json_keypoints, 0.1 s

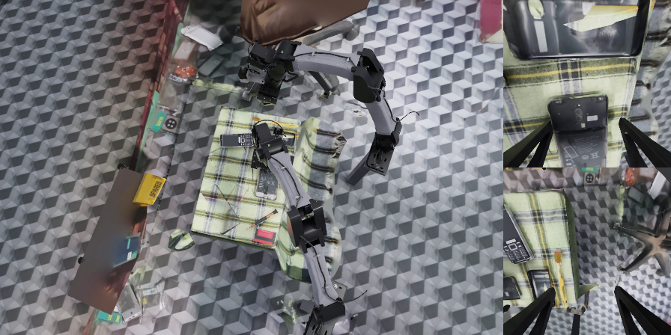R 458 -292 102, 18 3 -98, 17 -99 0, 86. L 340 -81 18, -5 -18 -98, -98 -18 8, 92. Camera 249 327 1296, 12 -27 -95, -92 -40 0
{"right": {"points": [435.7, -296.3, 220.3, 449.0, -240.0, 102.5, 466.6, -344.6, 102.2]}, "left": {"points": [345.5, -58.9, 135.5, 285.1, -91.0, 22.1, 394.9, -71.3, 13.3]}}

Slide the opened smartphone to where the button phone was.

{"right": {"points": [435.6, -296.3, 220.3, 449.0, -239.9, 102.5, 466.6, -344.6, 102.3]}, "left": {"points": [362.6, -41.1, 157.0, 312.6, -74.8, 39.1, 421.0, -46.9, 38.3]}}
